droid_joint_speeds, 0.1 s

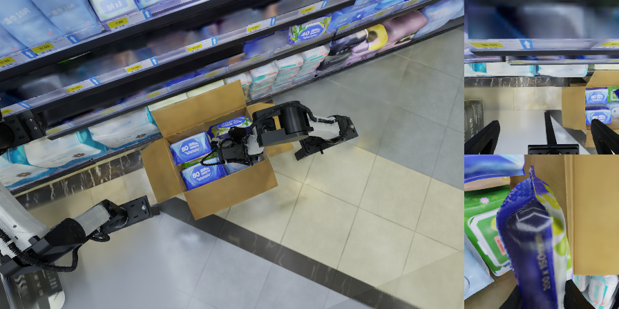R joints 80 135 52 4 45 -6, 175 -93 180, 72 1 -70, 69 -15 71, 35. L joints 14 77 97 -85 7 12, 270 445 602, 45 -2 -89, -1 -100 2, 94. Camera -93 17 1251, 16 -6 -98, -36 -93 0

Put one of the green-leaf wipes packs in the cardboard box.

[-0.05, 0.26, 0.05, 0.31, -0.04, -0.24, 0.74, 0.00, 0.00, 0.00, 0.00, 0.00, 0.00, 0.00]
